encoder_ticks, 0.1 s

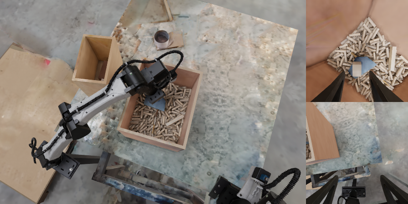R joints -12 76 98 -84 -6 -10, 271 -341 316, 48 0 -88, -1 -100 0, 94. L joints -29 139 147 -77 2 1, 469 33 159, 29 -20 -94, -50 -86 2, 54. Camera 219 -90 942, 25 14 -96, 50 -87 0
1906,2917,3167,1089,1982,1930,94,1714,3634,3715,1176,2067,2055,54

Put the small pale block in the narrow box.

1906,2917,3167,1089,1982,1930,94,1714,3665,3708,1165,2075,2058,54
